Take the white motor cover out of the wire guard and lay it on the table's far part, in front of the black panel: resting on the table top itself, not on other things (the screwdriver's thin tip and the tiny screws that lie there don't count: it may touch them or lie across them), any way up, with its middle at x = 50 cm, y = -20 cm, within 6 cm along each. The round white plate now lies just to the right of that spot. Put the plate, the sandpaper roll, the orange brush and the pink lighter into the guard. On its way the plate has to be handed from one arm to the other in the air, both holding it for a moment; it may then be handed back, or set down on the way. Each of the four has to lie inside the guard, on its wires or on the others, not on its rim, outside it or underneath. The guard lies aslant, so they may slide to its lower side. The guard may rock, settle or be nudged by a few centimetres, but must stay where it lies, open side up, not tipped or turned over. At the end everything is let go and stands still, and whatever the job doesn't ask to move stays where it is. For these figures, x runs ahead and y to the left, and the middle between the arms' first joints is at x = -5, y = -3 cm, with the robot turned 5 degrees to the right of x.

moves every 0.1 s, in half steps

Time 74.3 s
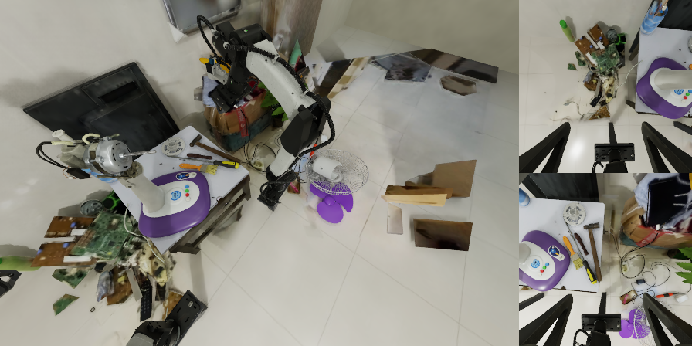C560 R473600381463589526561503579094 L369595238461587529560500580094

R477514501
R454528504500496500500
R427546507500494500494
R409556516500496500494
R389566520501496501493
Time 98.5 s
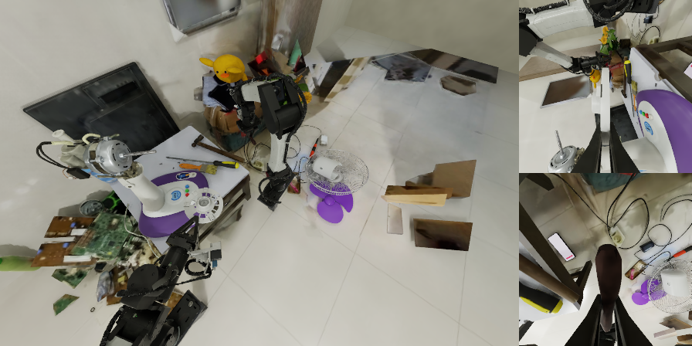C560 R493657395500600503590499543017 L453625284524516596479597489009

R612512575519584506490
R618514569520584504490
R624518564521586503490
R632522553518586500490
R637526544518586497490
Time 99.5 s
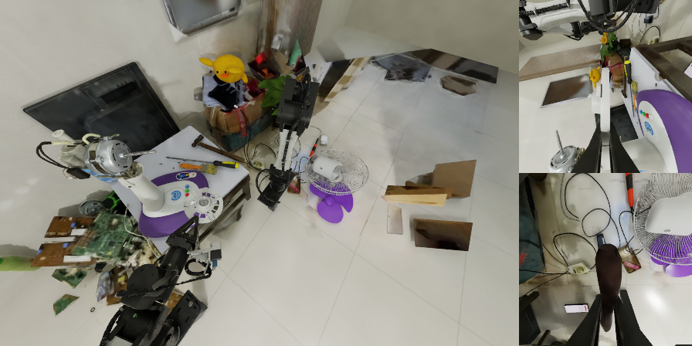C560 R549672401509599512575502434017 L453625284524516596479597489009

R641534459512586489490
R637534442512588489490
R633534434512586487490
R626534424510586485490
R621532417509586484490
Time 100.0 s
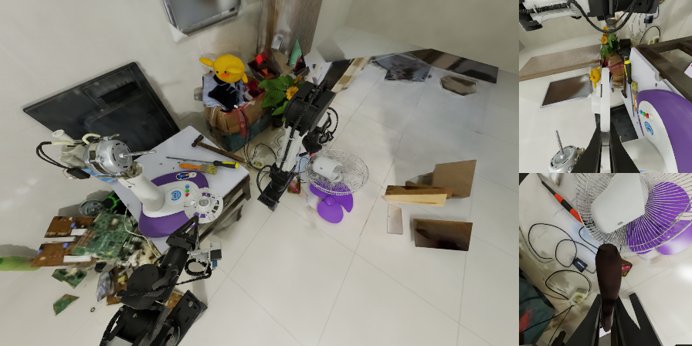C560 R574681384517598508526503403017 L453625284524516596479597489009

R613532408509588484490
R607532400507588483490
R593530401506582481490
R583526406505574483490
R571520419503564484490
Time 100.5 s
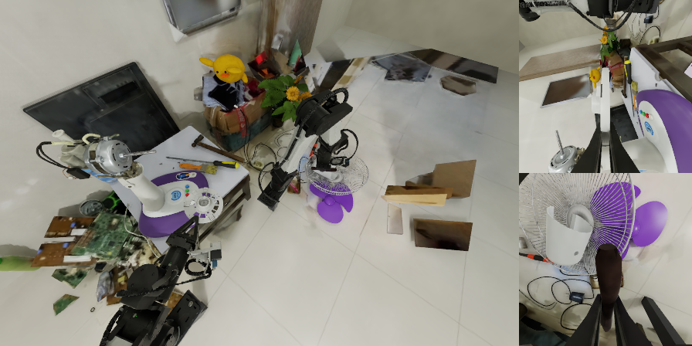C560 R589690361523597499472506404017 L453625284524516596479597489009

R564514428503556484490
R546506457499536486490
R530498481499520489490
R521494497498510490490
R517494502497506492490
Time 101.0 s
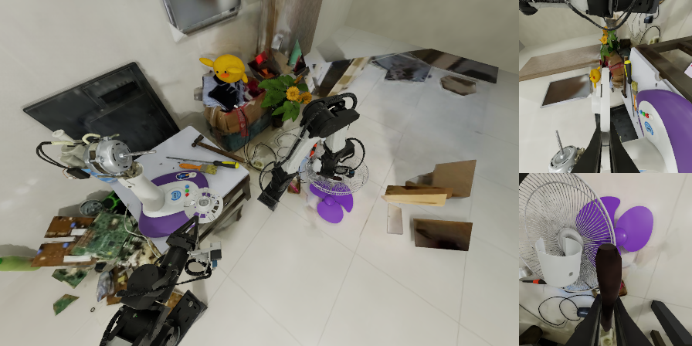C560 R594692354527596496455509411017 L453625284524516596479597489009

R513494503497504495490
R513494501497502495490
R513494501497502495490
R511494502
R509496505
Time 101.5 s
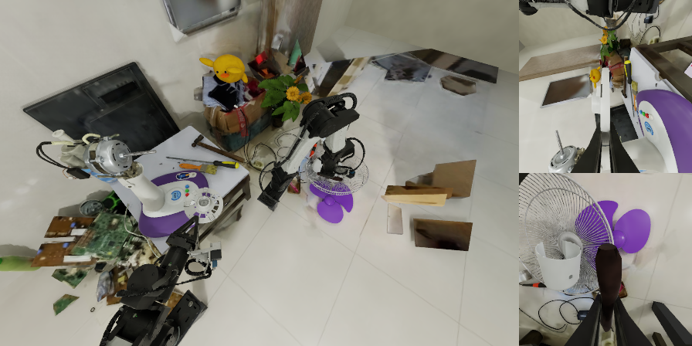C560 R595692353528596494453508412017 L453625284524516596479597489009

R509496505
R509496505
R509496505
R507496504
hold
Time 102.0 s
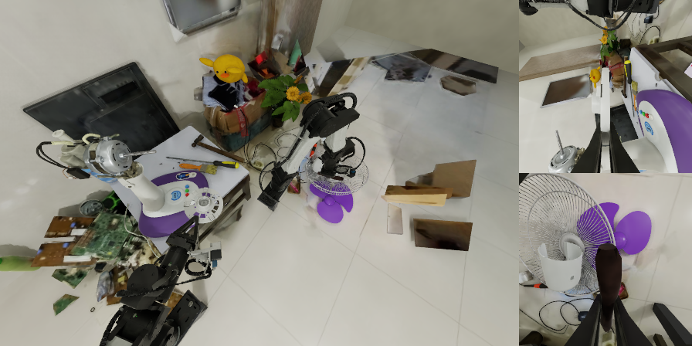C560 R596691354529595494453509412017 L453625284524516596479597489009

hold
hold
R523516507499490507490
R546532511497482513490
R572556515496470520490
R576570514495460527490
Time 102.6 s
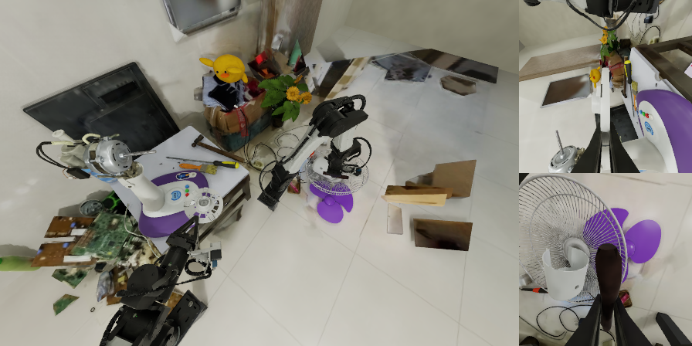C560 R605695357529596494458507410017 L453625284524516596479597489009

R561588509496458531490
R545602510496458534490
R512612505498466530490
R492616503500474527490
R476608497503484521490
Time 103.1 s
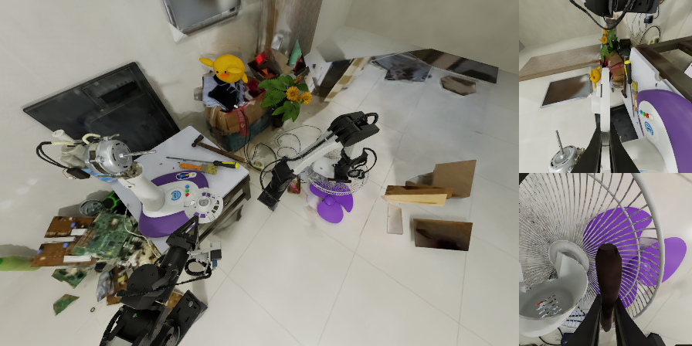C560 R618717359516598493476497403017 L453625284524516596479597489009

R483598498504490514490
R490576499505494507490
R497560503507496501490
R502542504507496501490
R502532504507496501490
